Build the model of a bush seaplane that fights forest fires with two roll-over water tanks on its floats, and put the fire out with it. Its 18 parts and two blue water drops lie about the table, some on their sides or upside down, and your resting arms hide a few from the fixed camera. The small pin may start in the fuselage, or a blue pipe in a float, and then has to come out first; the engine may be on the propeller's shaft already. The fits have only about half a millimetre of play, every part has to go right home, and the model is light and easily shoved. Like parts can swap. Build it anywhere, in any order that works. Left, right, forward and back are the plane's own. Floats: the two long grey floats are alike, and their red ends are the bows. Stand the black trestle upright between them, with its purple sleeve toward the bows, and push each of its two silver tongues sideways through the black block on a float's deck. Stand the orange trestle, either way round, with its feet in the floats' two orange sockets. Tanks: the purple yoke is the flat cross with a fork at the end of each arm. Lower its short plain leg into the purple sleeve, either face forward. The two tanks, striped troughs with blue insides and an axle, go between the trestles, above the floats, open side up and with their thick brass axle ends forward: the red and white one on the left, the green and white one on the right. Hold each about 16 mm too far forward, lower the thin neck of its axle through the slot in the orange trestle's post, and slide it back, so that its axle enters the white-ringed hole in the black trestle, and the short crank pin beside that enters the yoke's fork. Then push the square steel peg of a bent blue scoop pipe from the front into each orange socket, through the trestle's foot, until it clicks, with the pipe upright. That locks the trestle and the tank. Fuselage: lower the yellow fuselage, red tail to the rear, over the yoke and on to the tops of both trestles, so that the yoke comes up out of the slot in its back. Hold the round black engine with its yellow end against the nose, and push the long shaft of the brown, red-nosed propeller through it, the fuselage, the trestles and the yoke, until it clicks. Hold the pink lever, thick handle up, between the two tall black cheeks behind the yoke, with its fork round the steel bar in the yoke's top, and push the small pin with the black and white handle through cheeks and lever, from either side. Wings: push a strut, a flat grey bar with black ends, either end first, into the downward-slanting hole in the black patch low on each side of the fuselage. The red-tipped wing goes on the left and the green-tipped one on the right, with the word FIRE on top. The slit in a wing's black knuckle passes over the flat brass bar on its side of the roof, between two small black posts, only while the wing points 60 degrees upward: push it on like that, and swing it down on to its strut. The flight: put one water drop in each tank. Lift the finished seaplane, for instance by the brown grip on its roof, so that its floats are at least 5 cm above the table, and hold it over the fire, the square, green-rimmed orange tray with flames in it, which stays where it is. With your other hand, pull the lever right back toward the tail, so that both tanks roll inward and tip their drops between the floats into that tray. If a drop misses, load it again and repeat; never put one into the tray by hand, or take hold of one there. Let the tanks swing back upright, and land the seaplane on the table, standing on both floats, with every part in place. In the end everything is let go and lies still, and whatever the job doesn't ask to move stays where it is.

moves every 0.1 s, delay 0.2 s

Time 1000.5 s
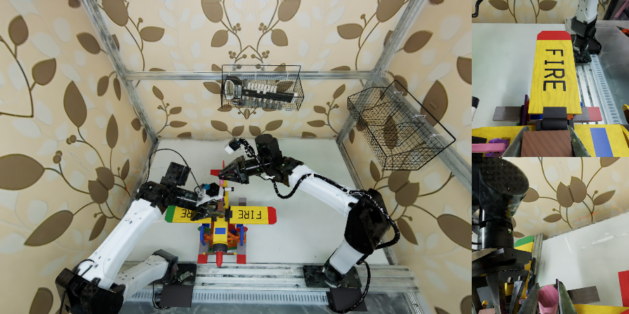C550 R484640349403523489500543590015 L488654323586552496497497400033

R500498491517501499490
R500498492514500499490
R500499494510500499490
R500500495508500499490
R500500495507501499490
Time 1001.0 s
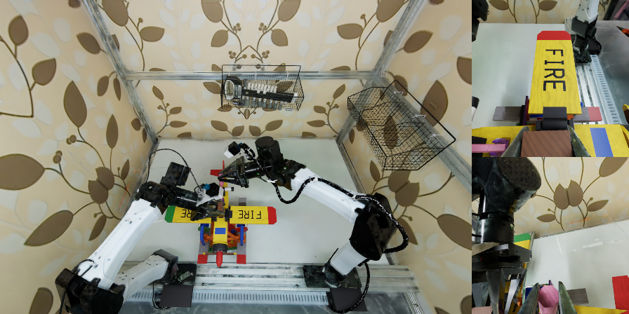C550 R484639347403525494501529596015 L488654323586552496497497400033

R500500496506500499490
R500500496505500499490
R500500496505500499490
R500500496505500499490
R500500496505500499490
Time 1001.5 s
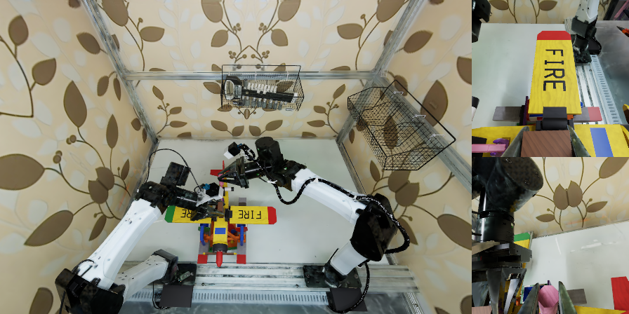C550 R484639347403525495501527596015 L488654323586552496497497400033

R500500496505500499490
R500500496505500499490
R500500496504500499490
R500501497
R500501498
R500501498
hold
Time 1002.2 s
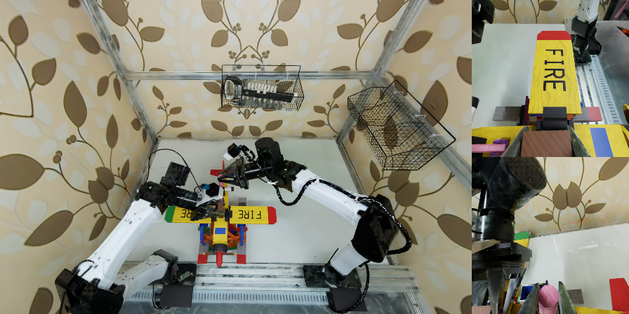C550 R483639346403526496502522597015 L488654323586551496497497400033

hold
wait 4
R501501499499500500527
R501501499499500500527
R501500499499500500522
R501497500
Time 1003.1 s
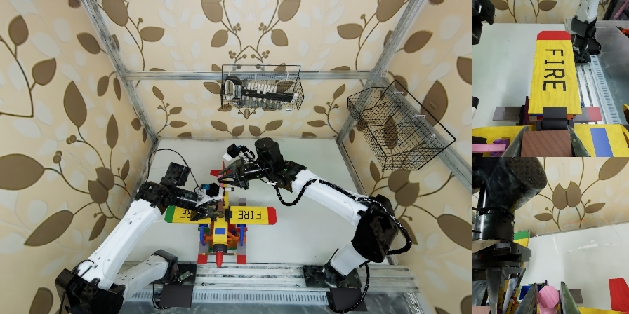C550 R483640346404526496502522597029 L488654323586552496497497400033

R501495501
R501495500
R501495500
R501495500
R501495500
R501495500
R501495500
R501495500
R501495500
R501495500
R501495500
R500495499
R500496499
R500496500
R500496500
